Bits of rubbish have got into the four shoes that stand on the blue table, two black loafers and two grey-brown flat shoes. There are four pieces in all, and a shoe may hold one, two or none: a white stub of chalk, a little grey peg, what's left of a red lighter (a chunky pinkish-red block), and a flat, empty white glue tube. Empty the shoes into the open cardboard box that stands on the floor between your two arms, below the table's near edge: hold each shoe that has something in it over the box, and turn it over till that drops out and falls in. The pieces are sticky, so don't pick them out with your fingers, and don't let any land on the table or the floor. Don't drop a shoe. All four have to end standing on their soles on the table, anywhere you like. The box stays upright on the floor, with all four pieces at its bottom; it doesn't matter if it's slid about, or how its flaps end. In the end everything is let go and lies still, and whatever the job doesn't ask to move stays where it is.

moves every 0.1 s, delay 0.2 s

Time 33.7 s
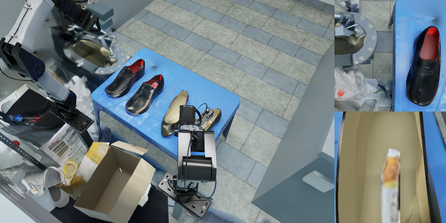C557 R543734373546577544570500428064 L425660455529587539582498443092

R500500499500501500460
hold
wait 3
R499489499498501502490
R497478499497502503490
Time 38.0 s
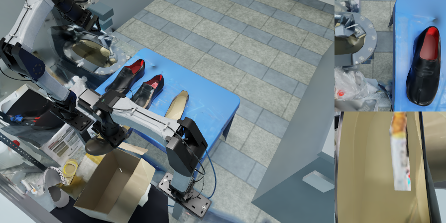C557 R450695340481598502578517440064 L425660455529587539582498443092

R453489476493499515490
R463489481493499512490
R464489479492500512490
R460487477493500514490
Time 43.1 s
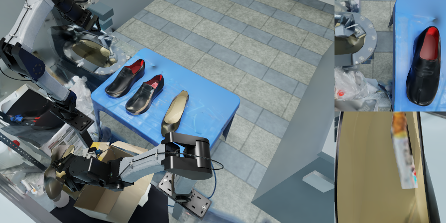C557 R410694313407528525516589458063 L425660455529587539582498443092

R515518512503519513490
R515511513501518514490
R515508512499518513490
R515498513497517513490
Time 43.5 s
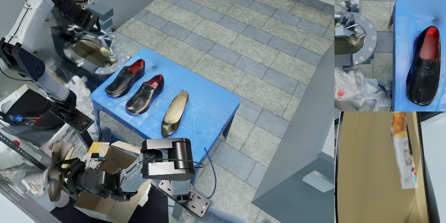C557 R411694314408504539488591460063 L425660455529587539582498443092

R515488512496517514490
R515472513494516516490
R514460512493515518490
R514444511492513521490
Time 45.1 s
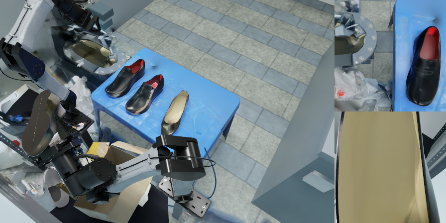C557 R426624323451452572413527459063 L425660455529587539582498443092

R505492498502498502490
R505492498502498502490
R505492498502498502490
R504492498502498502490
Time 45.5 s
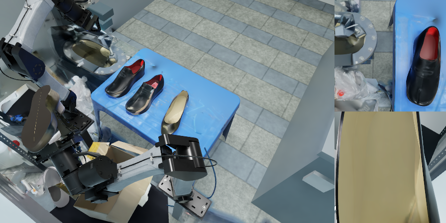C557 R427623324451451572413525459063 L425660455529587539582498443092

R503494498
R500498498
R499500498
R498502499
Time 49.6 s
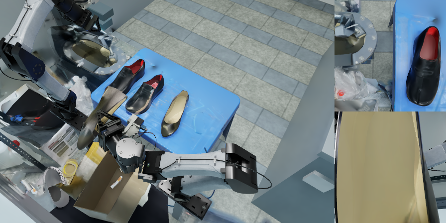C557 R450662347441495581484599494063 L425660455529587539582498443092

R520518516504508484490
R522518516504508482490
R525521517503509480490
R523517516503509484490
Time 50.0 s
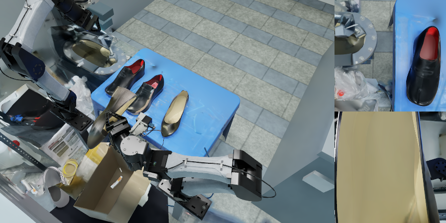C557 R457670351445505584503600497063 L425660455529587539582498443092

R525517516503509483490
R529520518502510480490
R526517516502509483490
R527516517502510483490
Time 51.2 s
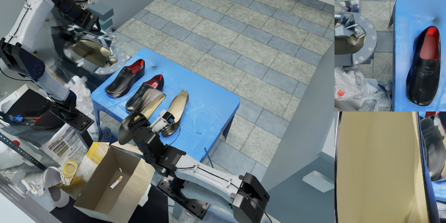C557 R480688364472528592547587488063 L425660455529587539582498443092

R533513513497511482490
R536515514496511481490
R533511513497511483490
R534511513496511483490
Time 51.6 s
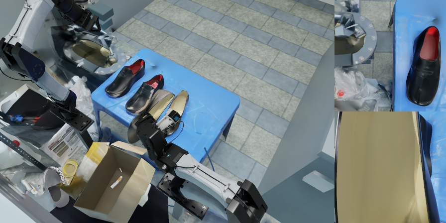C557 R490694367486537592558578478063 L425660455529587539582498443092

R538514513493511481490
R534510512495510483490
R534507511494510483490
R537508512492510482490
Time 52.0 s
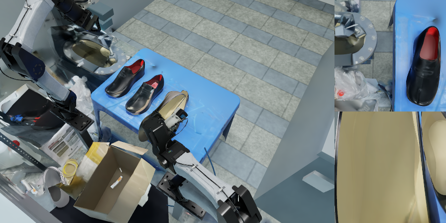C557 R500700371501545589566567466063 L425660455529587539582498443092

R534503511494510485490
R534498512494509485490
R538496513492510485490
R533495512494509486490
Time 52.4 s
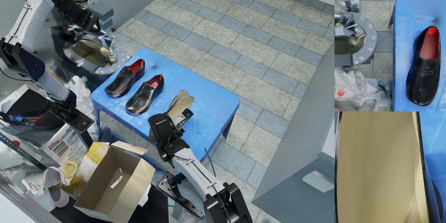C557 R510707372514554583571553454063 L425660455529587539582498443092

R534496511492508486490
R538497510489509486490
R534495510492508487490
R535496509490507487490
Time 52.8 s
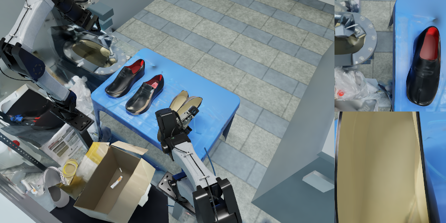C557 R520711373527563573571537441063 L425660455529587539582498443092

R540498508487507487490
R534496509490506488490
R533500506488504489490
R536505504485503489490
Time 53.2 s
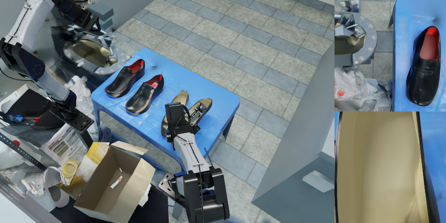C557 R531714374537570561569522431063 L425660455529587539582498443092

R532503504487503490490
R524510503490500492490
R517515503493499493490
R516520502494500493490
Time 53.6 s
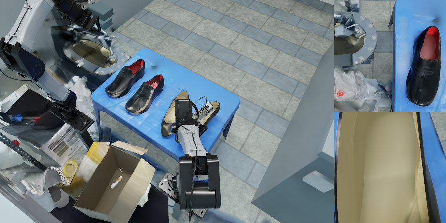C557 R538720373541577549569509428063 L425660455529587539582498443092

R515524495492500493490
R514520493492501494490
R513515495495501494490
R511512498497501494490
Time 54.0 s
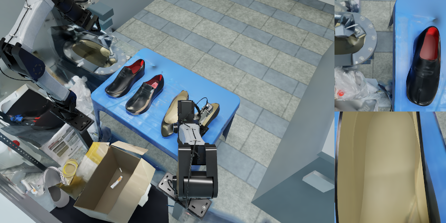C557 R540726374541578546570505429063 L425660455529587539582498443092

R511513496497502494490
R511512495496502494490
R511511496497503494490
R511510497497503494490
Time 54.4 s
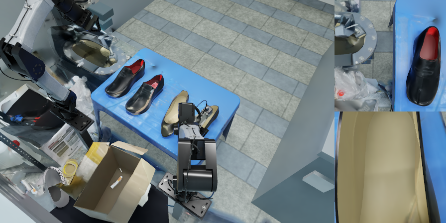C557 R540730374541578547571505430063 L425660455529587539582498443092

R511510496497503494490
R511508496497503494490
R511505496497503494490
R511502497498503494490
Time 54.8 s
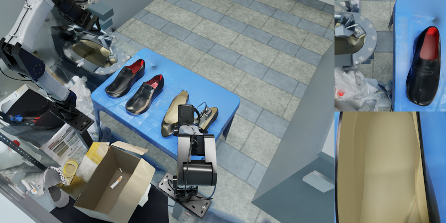C557 R540733374541579546571504430063 L425660455529587539582498443092

R511501497498503494490
R511501497498503494490
R511501496498503494490
R511501496498503495490
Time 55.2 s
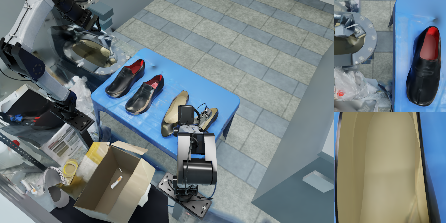C557 R540733374541579546571504430063 L425660455529587539582498443092

R510501496498502495490
R508501496498502496490
R506501496498501497490
R504501497
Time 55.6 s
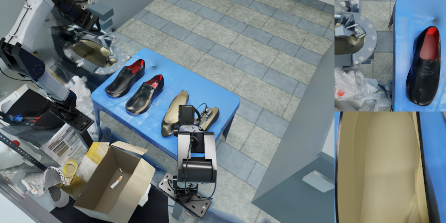C557 R542733374544578545570502429063 L425660455529587539582498443092

R501501498
hold
hold
hold
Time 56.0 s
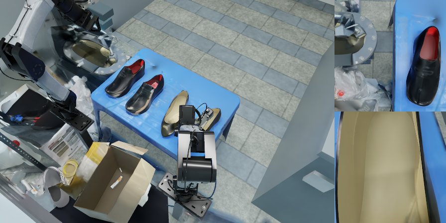C557 R543733373546577544569500428063 L425660455529587539582498443092

hold
hold
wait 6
R499500500500500501530
R499500500500500501530
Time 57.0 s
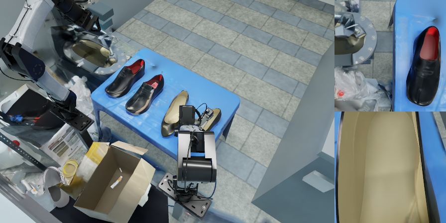C557 R543733373546577544569499428066 L425660455529587539582498443092

R499500501500500501523
R499499502
R499499502
R499499502
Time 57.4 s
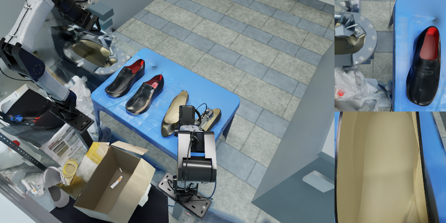C557 R543734372546577543569499428091 L425660455529587539582498443092

R498487502
R498474502500500502500
R497449507501500504500
R496431512503500506500
R494428513503501508500
R493434511502501510500
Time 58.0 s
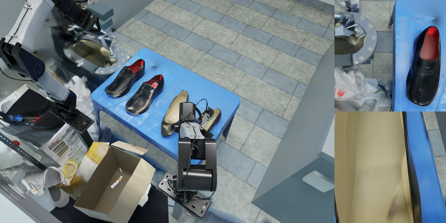C557 R542721368543584534570492429091 L425660455529587539582498443092

R494458510504501508500
R496476511506502506500
R497489507505502504500
R499491506505502503500
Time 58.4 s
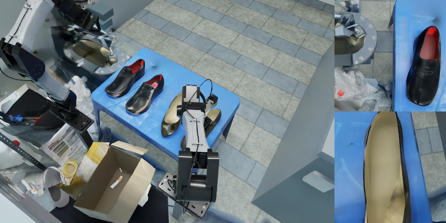C557 R540710369539586533571495430091 L425660455529587539582498443092

R500491507505502502500
R500491506505502502500
R500491506504502502500
R500493504503501501500
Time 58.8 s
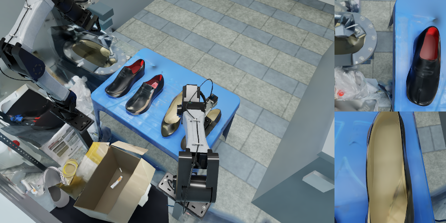C557 R540710370537587533570497429091 L425660455529587539582498443092

R500496502
hold
hold
hold
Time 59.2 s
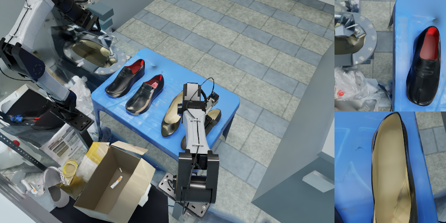C557 R540708371537586535570499428091 L425660455529587539582498443092

hold
L503502500
L511507501499501500500
L522514502498501501500
L534526501496501502500
L544536499495499503500
L551544493495498504500
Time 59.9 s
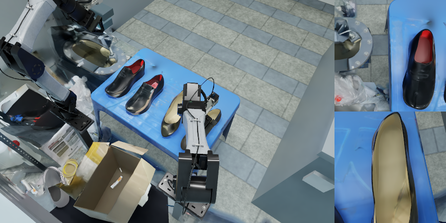C557 R540708371537586535570499428091 L433662455532587538579498439092

L555548485496497504500
L557551477497496505500
L555553469498495505500
L551553462499494504500
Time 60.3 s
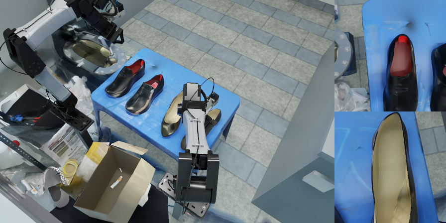C557 R540708371537586535570499428091 L455675449533588533574497433092

L544551457501494503500
L537547455502493502500
L528543457503493501500
L519537463503493501500
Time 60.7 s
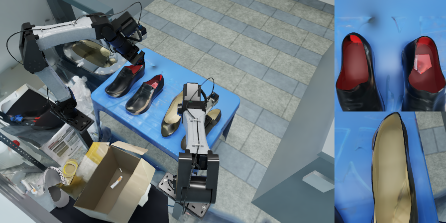C557 R540708371537586535570499428091 L476693431534589531571498430092

L510530472503493501500
L504520484503493501500
L499513496503494501500
L497508503503495501500
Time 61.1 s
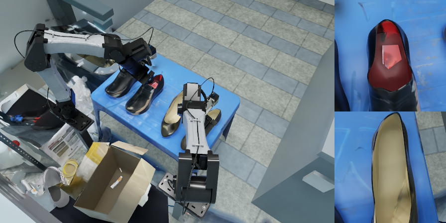C557 R540708371537586535570499428091 L481700420534588533572498431092

L496507504503496502500
L496506504502497502500
L497506503502497502500
L497506503502497502500
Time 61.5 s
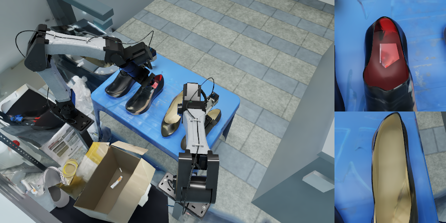C557 R540708371537586535570499428091 L481701420534588534573498432092

L497506502502498502500
L498504501
L499502501
hold
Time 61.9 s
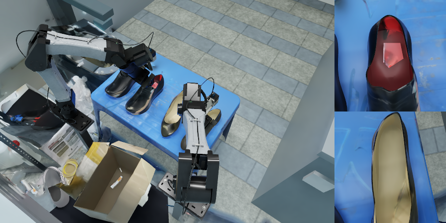C557 R540708371537586535570499428091 L480702421531588536575501433092

hold
hold
L504509503500500499500
L507519506501499498500
L506532508502499499500
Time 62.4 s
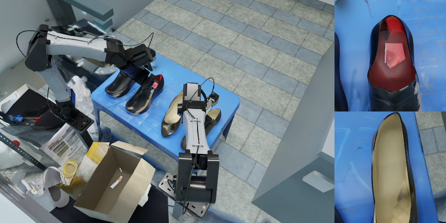C557 R540708371537586535570499428091 L481702421533587537575500434092

L504539509503499500500
L501533508
L499530507502500502500
L500525507502500500500
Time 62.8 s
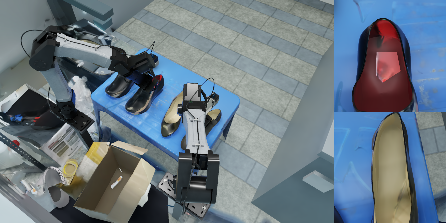C557 R540708371537586535570499428091 L484715422535585539575499434092

L499524507
L497521506502500502500
L497515506
L497512505
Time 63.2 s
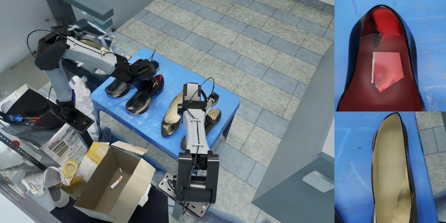C557 R540708371537586535570499428091 L485723423536584541576500435092

L498510504
L498510504
L498511503
L498511503
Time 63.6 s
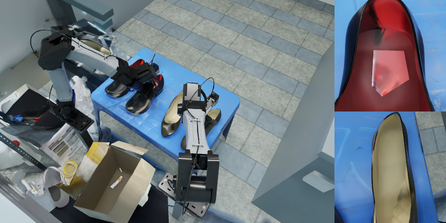C557 R540708371537586535570499428091 L485726424535584542576500435092

L498510502500501500500
L499508502
L498506501
L499504501
